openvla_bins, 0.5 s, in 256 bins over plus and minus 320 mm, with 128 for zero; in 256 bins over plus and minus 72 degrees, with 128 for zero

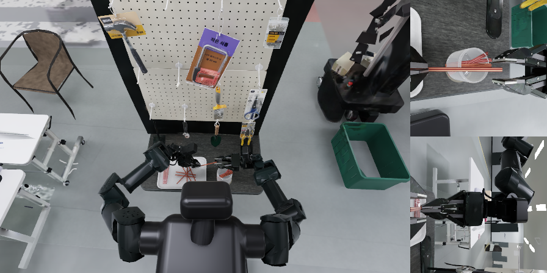R 67 140 1308, -99 2 12, 5 -83 56, 24. L -44 161 1352, 67 45 59, -5 83 -56, 3. Camera 1394, -2 -56 -83

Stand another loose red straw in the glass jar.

126 129 129 128 128 128 0 128 128 128 128 128 128 0
